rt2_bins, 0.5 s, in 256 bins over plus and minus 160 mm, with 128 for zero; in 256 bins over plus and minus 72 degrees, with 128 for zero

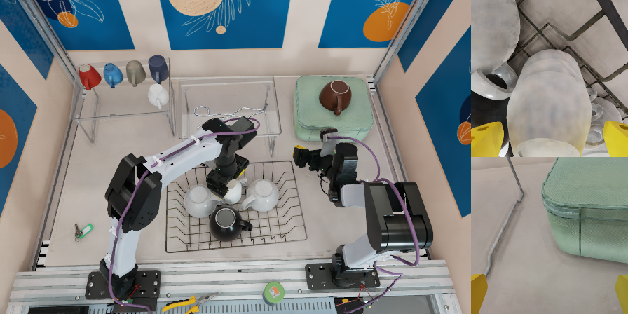R 381 -265 82, 87 25 -42, 19 -97 -17, 93. L 262 0 90, -7 -11 -99, 79 -61 1, 73. Camera -144 2 964, 49 -2 -87, -4 -100 0

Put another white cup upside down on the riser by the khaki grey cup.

0 128 128 128 128 128 128 0 128 128 126 129 129 128 65
